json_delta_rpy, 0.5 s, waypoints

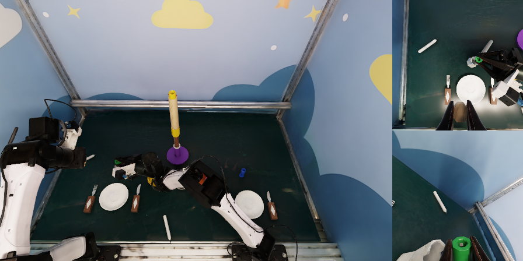R 342 262 103, 30 95 -5, 61 -15 78, 21. L 258 331 262, 48 0 -88, 0 -100 0, 18. Camera -125 -53 885, 64 -2 -77, -1 -100 2

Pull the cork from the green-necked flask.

{"right": {"position": {"x": -0.1, "y": 0.0, "z": 7.7}, "rotation": {"roll": -12.4, "pitch": -37.4, "yaw": 4.9}, "grip": 0.11}, "left": {"grip": 0.05}}
